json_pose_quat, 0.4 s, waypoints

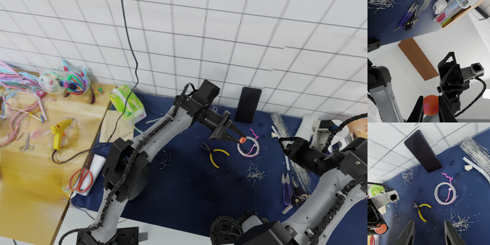R 233 -369 218, 72 20 -67, -32 -76 -57, 40. L 265 -235 210, -55 -80 -23, 59 -57 57, 20. Camera 24 -33 819, 46 -4 -89, -8 -100 0
{"right": {"position": [0.233, -0.369, 0.218], "rotation": [0.219, -0.872, 0.269, -0.345], "gripper": 0.040}, "left": {"position": [0.265, -0.235, 0.210], "rotation": [0.445, 0.771, 0.134, -0.435], "gripper": 0.020}}

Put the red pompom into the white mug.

{"right": {"position": [0.220, -0.260, 0.234], "rotation": [0.319, -0.828, 0.176, -0.426]}, "left": {"position": [0.265, -0.234, 0.211], "rotation": [0.446, 0.771, 0.134, -0.435], "gripper": 0.018}}
